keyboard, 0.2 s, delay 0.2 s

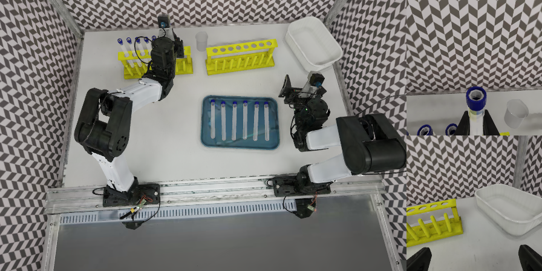R 348 696 427, 8 10 99, 99 7 -8, 92. L -117 633 576, 0 16 99, 100 -1 0, 15. Camera 836, 0 95 30, 100 0 0

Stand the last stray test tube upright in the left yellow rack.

L> f17 x15
